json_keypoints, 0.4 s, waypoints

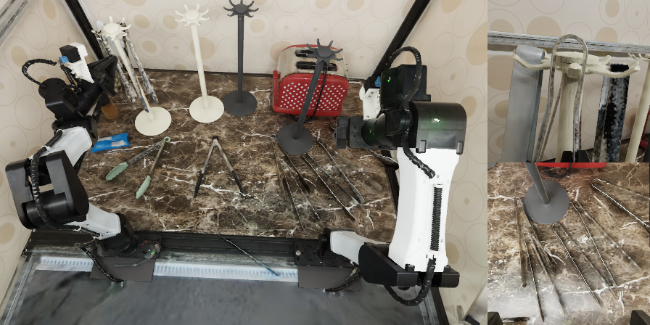R 212 -303 340, 49 1 -87, 2 -100 0, 91. L 436 342 333, 90 -39 17, -41 -91 9, 3. Camera -158 -40 862, 48 0 -88, 4 -100 2
{"right": {"points": [152.5, -304.1, 444.3, 210.9, -247.6, 340.0, 212.7, -358.3, 339.8]}, "left": {"points": [328.0, 389.2, 312.8, 431.8, 331.7, 334.2, 441.1, 352.1, 332.2]}}

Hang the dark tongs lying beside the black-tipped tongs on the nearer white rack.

{"right": {"points": [152.5, -304.1, 444.2, 210.8, -247.5, 339.9, 212.6, -358.3, 339.7]}, "left": {"points": [329.8, 387.8, 306.8, 433.5, 330.1, 327.3, 442.0, 348.1, 325.2]}}
